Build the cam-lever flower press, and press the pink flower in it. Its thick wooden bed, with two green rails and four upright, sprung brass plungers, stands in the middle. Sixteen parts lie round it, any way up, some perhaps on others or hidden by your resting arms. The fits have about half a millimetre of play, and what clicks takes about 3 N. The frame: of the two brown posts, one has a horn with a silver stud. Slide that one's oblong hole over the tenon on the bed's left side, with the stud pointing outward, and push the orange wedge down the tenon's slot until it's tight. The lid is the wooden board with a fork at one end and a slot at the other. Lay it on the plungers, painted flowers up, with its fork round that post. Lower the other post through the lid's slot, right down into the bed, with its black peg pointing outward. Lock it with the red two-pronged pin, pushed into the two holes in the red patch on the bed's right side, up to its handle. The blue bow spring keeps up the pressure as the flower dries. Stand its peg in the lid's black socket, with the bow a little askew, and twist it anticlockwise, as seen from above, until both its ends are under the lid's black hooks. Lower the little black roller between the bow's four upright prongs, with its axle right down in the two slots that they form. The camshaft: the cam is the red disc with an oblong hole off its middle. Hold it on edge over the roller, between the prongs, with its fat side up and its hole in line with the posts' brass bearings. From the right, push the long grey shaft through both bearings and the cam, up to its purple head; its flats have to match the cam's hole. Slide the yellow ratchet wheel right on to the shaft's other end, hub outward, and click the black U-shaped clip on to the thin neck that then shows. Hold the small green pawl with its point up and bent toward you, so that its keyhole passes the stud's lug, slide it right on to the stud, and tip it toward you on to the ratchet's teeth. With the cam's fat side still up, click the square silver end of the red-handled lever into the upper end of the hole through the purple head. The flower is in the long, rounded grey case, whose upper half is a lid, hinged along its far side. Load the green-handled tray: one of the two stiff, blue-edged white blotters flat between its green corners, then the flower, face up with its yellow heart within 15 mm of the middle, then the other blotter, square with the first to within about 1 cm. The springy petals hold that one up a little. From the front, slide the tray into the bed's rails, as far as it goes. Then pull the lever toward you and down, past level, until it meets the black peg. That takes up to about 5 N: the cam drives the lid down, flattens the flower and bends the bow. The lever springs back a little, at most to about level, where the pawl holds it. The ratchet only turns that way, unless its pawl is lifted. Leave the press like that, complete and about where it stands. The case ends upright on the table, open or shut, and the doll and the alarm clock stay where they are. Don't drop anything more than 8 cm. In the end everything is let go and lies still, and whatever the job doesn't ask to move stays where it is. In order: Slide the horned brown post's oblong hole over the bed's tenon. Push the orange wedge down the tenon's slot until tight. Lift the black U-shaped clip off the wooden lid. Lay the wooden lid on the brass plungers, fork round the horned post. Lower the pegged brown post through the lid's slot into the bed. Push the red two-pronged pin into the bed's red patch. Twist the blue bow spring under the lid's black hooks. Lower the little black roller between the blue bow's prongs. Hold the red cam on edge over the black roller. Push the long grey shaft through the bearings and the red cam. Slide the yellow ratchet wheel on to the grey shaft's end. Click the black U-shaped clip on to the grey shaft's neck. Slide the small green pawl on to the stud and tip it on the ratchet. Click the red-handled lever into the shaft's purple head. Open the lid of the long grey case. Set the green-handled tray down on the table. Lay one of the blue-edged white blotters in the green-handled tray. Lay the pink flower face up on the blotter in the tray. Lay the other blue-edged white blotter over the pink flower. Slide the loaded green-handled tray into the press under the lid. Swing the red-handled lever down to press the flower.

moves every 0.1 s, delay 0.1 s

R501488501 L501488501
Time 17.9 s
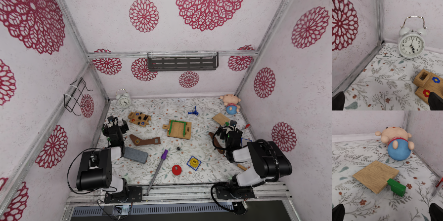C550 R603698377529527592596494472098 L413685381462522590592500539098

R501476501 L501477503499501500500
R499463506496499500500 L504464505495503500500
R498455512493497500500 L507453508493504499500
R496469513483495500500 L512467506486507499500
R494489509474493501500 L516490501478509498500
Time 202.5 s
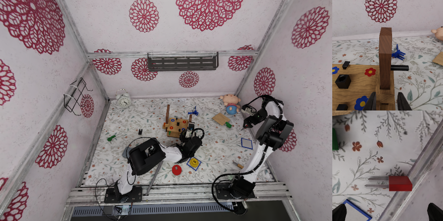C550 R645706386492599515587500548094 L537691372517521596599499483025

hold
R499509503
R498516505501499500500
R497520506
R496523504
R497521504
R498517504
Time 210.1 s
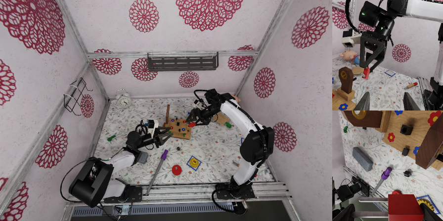C550 R533668365433574497573567511074 L506657345595486528524478406040

R468461478496500509490
R474465482499499508490
R476464481498500508490
R480466482498500507490
R479466482498500507490
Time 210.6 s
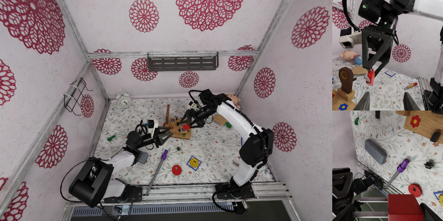C550 R523662358429569490569572504074 L506657345595486528524477406040

R479467482498499507490
R484469486500499507490
R488471489501500506490
R490472490502500506490
R491473491503499505490
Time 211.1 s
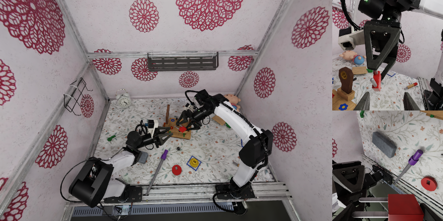C550 R518659352427566484567574498074 L506657345595486528524477406040

R491473491503499505490
R492474492503499505490
R492475492503499505490
R493475492503499505490
R494475494504499505490
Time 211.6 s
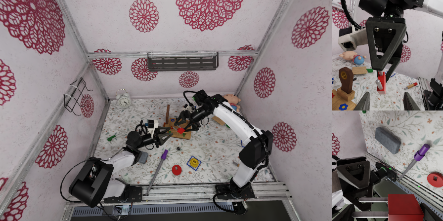C550 R515657350426565481566575496074 L506657345595486528524477406040

R496476495505499505490
R497477497506499505490
R498478498506499505490
R498479498506499504490
R498479498506499504490
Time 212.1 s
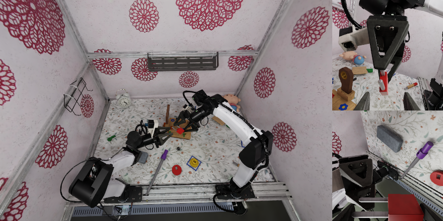C550 R514656349425564481566575495074 L506657345595486528524477406040

R498481498506499504490
R499487498504499503490
R499495500
R499501502
R499503502
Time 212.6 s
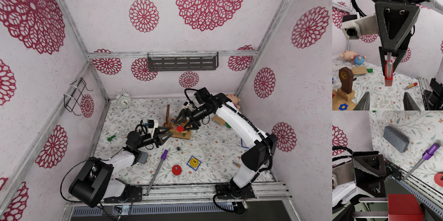C550 R514650348423562484563578500074 L506657345595486528524477406040

R499504502
R499504502
R499504502
R499503502
R499503502
R499503501
R499503501
R499503501
R500503501
R500502501
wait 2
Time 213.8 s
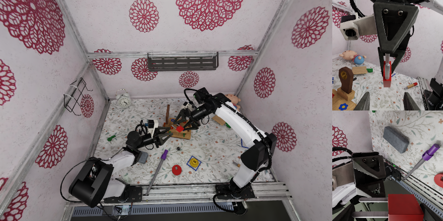C550 R514651348423562483563578500074 L506657345595486528524477406040

hold
L507499500500501501500
L514498501
L520496502
L523493506
L516495508
L514497510
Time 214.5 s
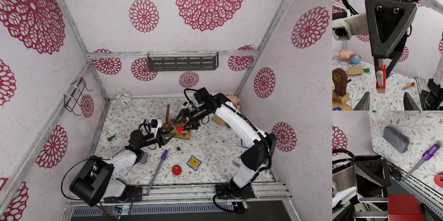C550 R514651348423562483563578500074 L511656345596487526522476405040

L513497509
L515496508
L512496507
L511497507
L511497507
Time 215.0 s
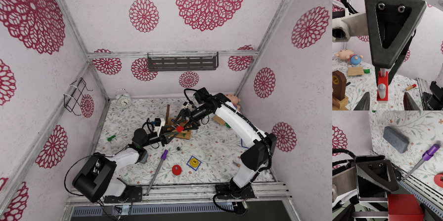C550 R514651348423562483563578500074 L514656346596487527523476406040

L513496506
L513496506
L511496506
L508497506
L506498505
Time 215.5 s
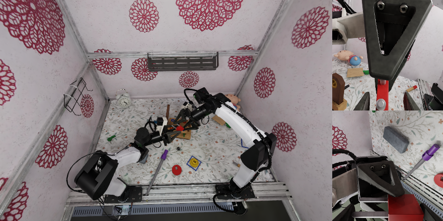C550 R514651348423562483563578500074 L517656347595487527523476406040

L506498504
L506497503
L506497503
L504498503
L502499502
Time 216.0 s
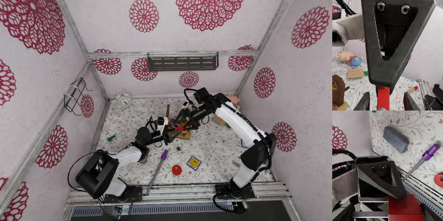C550 R514651348423562483563578500074 L518655348595487527524477406040

hold
hold
hold
L500499500500501500460
L500499500500501500460
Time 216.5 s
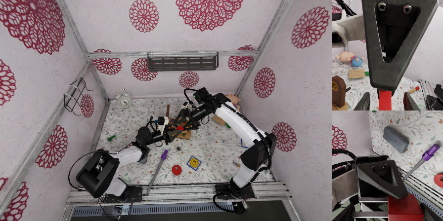C550 R514651348423562483563578500074 L518655348595487528524478406018

L500499500500501500483
L500499499500501500490
L500499500500501500490
L500499499500501500490
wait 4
R500501500500500499526
R500500500500500499526
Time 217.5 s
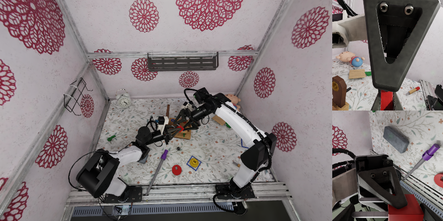C550 R514651348423562483562578500075 L518655349595487528524477406012

R500500500500500500523
hold
L499502501
L499502501
R507494501 L499502501
R514490504500501500500 L499501501
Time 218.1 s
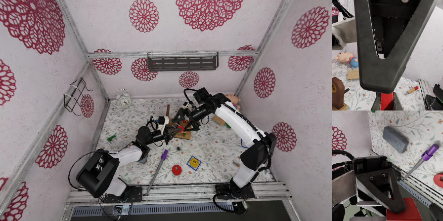C550 R514651349423562483563578500098 L519655348596487526523478405012

R519486504
R521486504
R515492501
R508498497
R503501495497498500500
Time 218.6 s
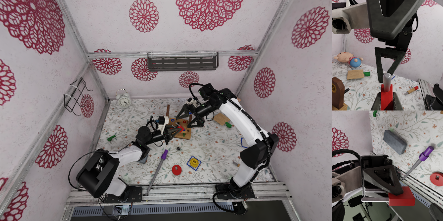C550 R519646351423563486563577501098 L519655348596487526523478405012

R502501496
R501500498
hold
hold
hold
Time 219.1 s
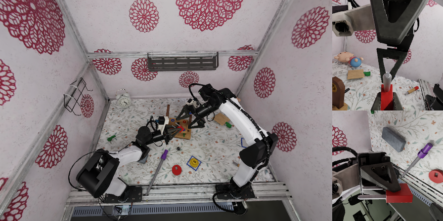C550 R520647350424563483564577500098 L519655348596487526523478405012

hold
hold
hold
hold
hold
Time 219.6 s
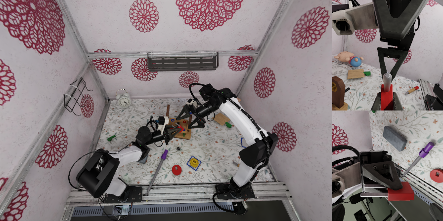C550 R520646350423562483563578500098 L519655348596487527523478405012

R503503503504499501500
R507504506508497503500
R512508509513495504500 L503500502496500499490
R516510511518492505500 L507501504492499498490
R518508510523490506500 L511502509485498497490
R518505509527489508500 L515503513479497496490
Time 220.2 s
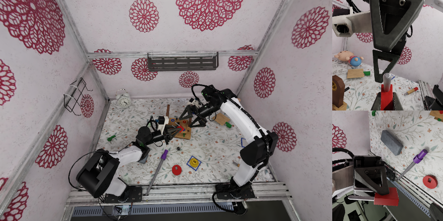C550 R525651354422561486560579511098 L519655348595487528524472407012

R519503507529488508500 L517503518476495495490
R518503507530488508500 L517502520474494494490
R518503507530488507500 L517503521473493494490
R518505506530488506500 L517505521472493494490
R518505505530488505500 L517506520472493493490
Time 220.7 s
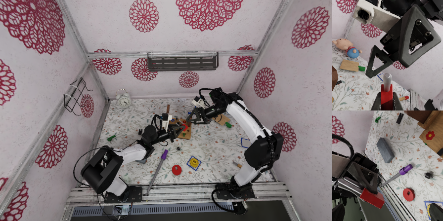C550 R533656359419558495551576541098 L525657354593491537526444421012

R518505504530489505500 L518507519472493493490
R518505503530489504500 L518508518472492493490
R518505503531489504500 L517507518473492493490
R518505502531489503463 L517507518473491492490
R518506501531489503463 L517509517473491492490
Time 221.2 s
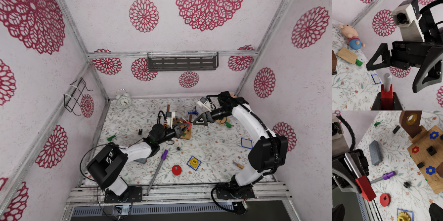C550 R542661361416555503542560568082 L532660359588497547526420446012

R518506500530490502479 L517510516473490492490
R517507499530490502500 L517510515474490491490
R517506498530490501500 L517510514474489491490
R516506498530490501500 L517511514474489490490
R513504497526491500500 L516512513474488490490
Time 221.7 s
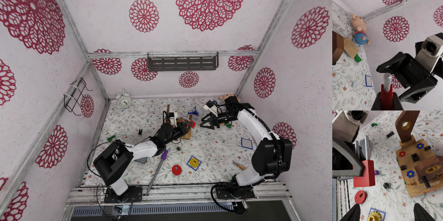C550 R550666363415551512534536587061 L538664362582505556521405477012

R509503496522493500500 L515512512476488491490
R504500496516494500500 L511509510482491493490
R501498495510496501500 L509508508485492494490
R499496495506498501500 L508507508487492494490
R499497494503499501500 L510507506487493494490
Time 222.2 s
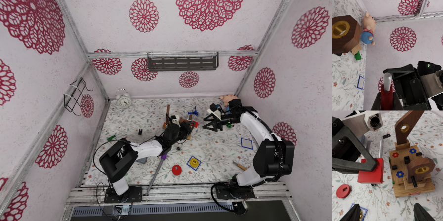C550 R553668363414549516528519594061 L541668365576512564514401502012

R499498494 L511506505489494495490
R499498494 L510506505489494495490
R499497495 L510506505489493495490
R499498497 L509505505491494496490
L507503504494496497490
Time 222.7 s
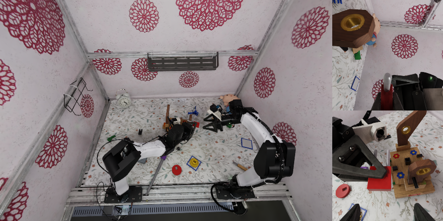C550 R553667362414548516528517595061 L544670365572515568507401515012

L505502504497498498490
L504501504
L505501503
L505500503
L505499502
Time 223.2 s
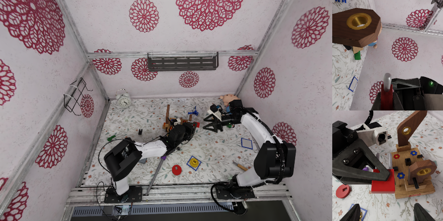C550 R553667362414548516528517595061 L544671366571516569505402518012

L503498501
L502499500
hold
hold
hold
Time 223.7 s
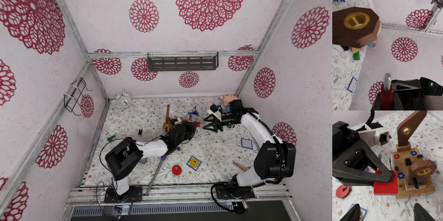C550 R553667362414548516528517595061 L545671366571516569505402518012

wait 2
R494502500
R490504500
R488505500501500499500
R489502500
R492501502503500498500
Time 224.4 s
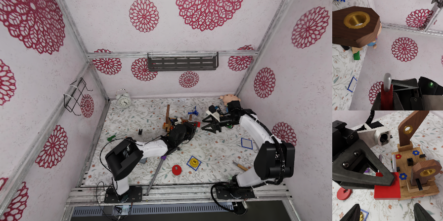C550 R550669361413548515527519594061 L545671366571516569505402518012

R494502504502501498500
R493504504
R492506504501501498500
R493505504502501497500
R496503504502501497500
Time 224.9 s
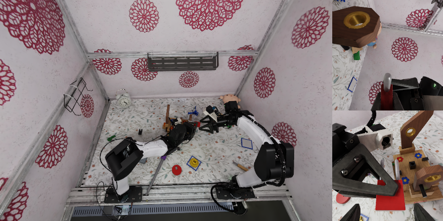C550 R547670361413547515527520594061 L545671366571516569505402518012

R499501504503501497500
R500501503502501497500
R500501502502501497500
R500501502502501497500
hold
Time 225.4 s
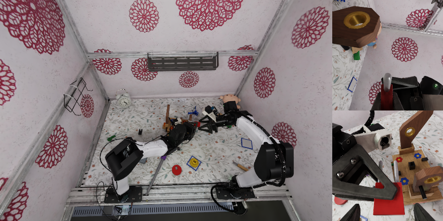C550 R546670362414548516528518594061 L545671366571516569505402518012

hold
R501501500500500500460
R500501500500500500460
R500501500500500500460
R500500499500500500469
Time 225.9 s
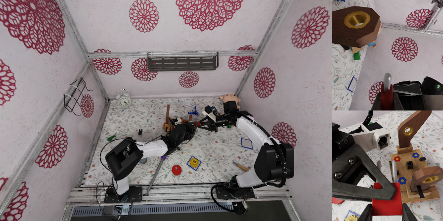C550 R547670363415549517529517594032 L545671366571516569505402518012

R500500499500500500469
R500500500500500500469
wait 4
L500499500500500500526
L500499500500500500526
L500499500500500500520
hold
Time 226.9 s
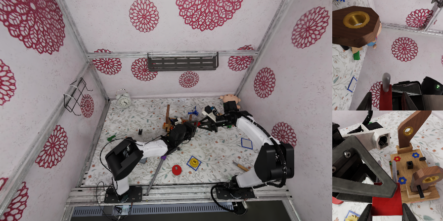C550 R547670362415549517529517594032 L545670366571516569505402518036

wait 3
L492499493
L486498488
L482497484
L484494486
L486492488
L487496490
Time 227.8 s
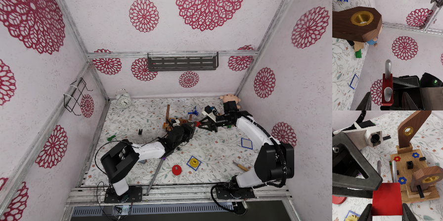C550 R547670362415549517529517594032 L542669363571516568505402518036

L486500489
L487499490
L487499490
L488498491
L487499491
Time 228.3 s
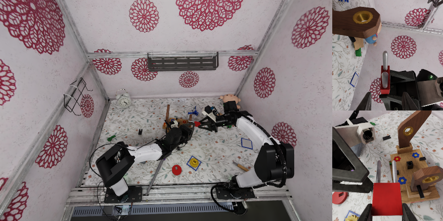C550 R547670362415549517529517594032 L539669360571516568505402518036

L489500492
L491501494
L493502496
L494502496
L494502496
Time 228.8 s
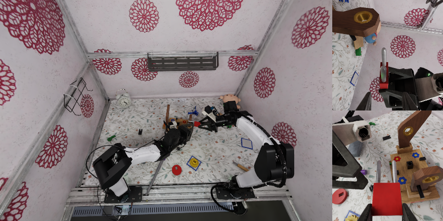C550 R547670362415549517529517594033 L538668359571515568504402517036

L494502496
L495501497
L497500499
hold
hold
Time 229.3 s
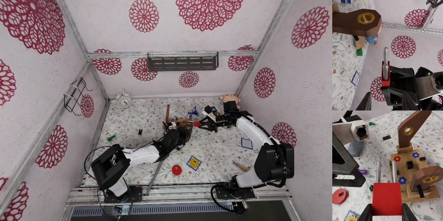C550 R547670362415549517529517594033 L536668358571516569505402518036

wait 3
R512508501501500499490
R523516503501500497490
R533524502501499496490
R539531501501499496490
R539533497501497496490
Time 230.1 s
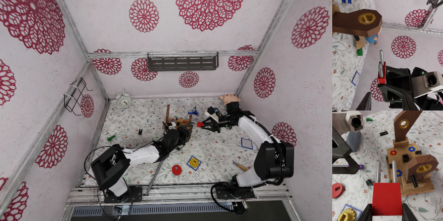C550 R555675364417552519530515594033 L536668358571516569505402518036

R526523495501496498490
R525524492501495499490
R527525490502495499490
R533529490502495500490
R527524491501496500490
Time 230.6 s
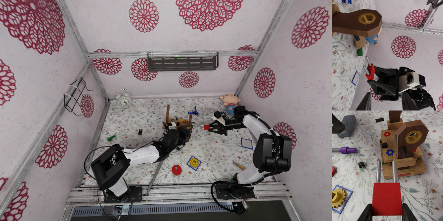C550 R567683364418554519529509595033 L536668358571516569505402518036

R521529493502495501490
R518533496504494502490
R520540498504495503490
R516531498502496503490
R502527506504496503490
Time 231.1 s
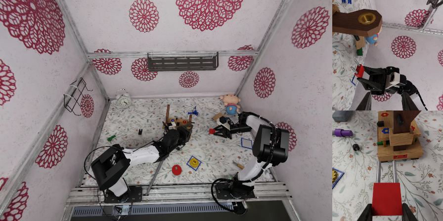C550 R577696364417553518525507597033 L536668358571516569505402518036

R489526515505496502490
R482531522505496502490
R485526518503498503490
R484524518502500504490
R483521518501500504490
